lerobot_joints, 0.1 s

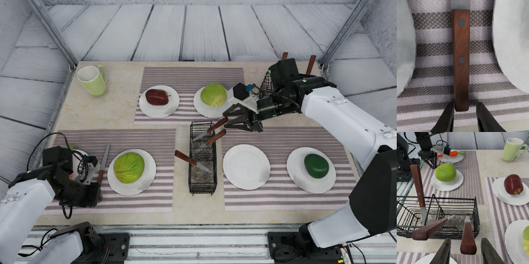R joints 13 98 75 -47 -59 -65, 321 -84 193, -1 87 -49, 100 0 -2, 35. L joints 17 63 26 -52 5 18, 136 330 17, 5 -7 -100, -4 -100 6, 28. Camera 1 4 712, 47 -1 -88, -1 -100 0
{"right_j1.pos": 13.1, "right_j2.pos": 97.9, "right_j3.pos": 75.4, "right_j4.pos": -47.3, "right_j5.pos": -59.0, "right_j6.pos": -65.5, "right_grip.pos": 38, "left_j1.pos": 16.6, "left_j2.pos": 62.5, "left_j3.pos": 26.1, "left_j4.pos": -51.8, "left_j5.pos": 4.6, "left_j6.pos": 18.3, "left_grip.pos": 31}

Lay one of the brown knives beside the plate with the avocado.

{"right_j1.pos": 13.1, "right_j2.pos": 97.9, "right_j3.pos": 75.4, "right_j4.pos": -47.3, "right_j5.pos": -59.0, "right_j6.pos": -65.6, "right_grip.pos": 29, "left_j1.pos": 16.5, "left_j2.pos": 63.5, "left_j3.pos": 25.6, "left_j4.pos": -48.8, "left_j5.pos": 1.3, "left_j6.pos": 17.3, "left_grip.pos": 32}
